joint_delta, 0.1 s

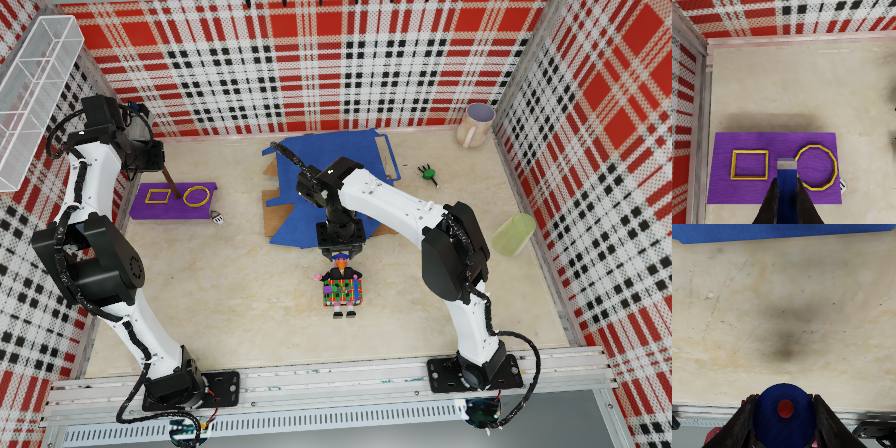R joints 44 121 107 -83 -7 40, 258 -29 115, -18 0 -98, 6 -100 -1, 41. L joints 15 114 106 -48 10 14, 502 403 199, 58 -3 -81, -5 -100 0, 12. Camera -111 3 874, 51 -3 -86, -6 -100 0

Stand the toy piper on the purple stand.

R507399390598560496485 L488370380570484465488
